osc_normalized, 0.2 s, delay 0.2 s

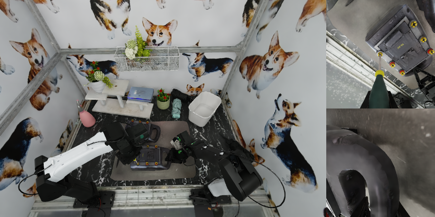R 185 -91 39, -3 66 -75, 0 -75 -66, 32. L 138 83 209, 5 -5 -100, 70 -71 8, 19. Camera -127 -58 880, 65 -1 -76, -2 -100 -1

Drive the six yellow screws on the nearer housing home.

[0.000, 0.000, 0.000, 0.000, 0.000, 0.000, 1.00, -0.004, 0.004, -0.008, 0.014, -0.002, -0.480, 1.00]
